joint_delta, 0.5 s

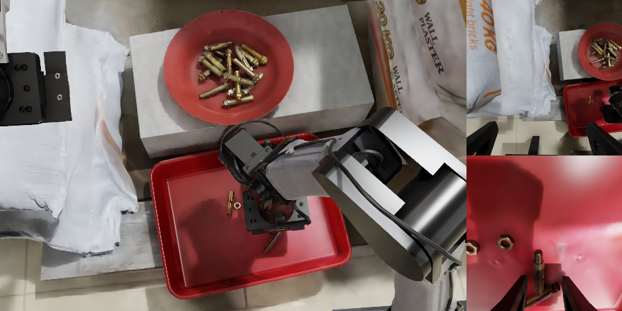R joints 40 112 46 -26 0 37, 198 -89 21, -4 -3 -100, 4 -100 2, 37. L joints -16 77 98 -84 -7 -14, 277 206 407, 47 1 -88, -1 -100 -1, 92. Camera 1 -13 907, 34 -1 -94, -7 -100 -1

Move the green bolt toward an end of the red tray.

R503507495532501503499
